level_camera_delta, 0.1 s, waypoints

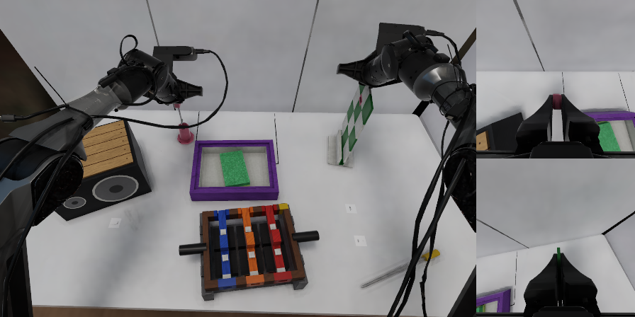R 316 413 568, 15 70 70, 98 0 -20, 5. L -168 472 567, 2 79 61, 100 0 -3, 13. Camera 637, 0 79 61, 100 0 0

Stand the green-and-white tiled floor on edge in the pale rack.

R500518498498500501495 L500500500500500499487
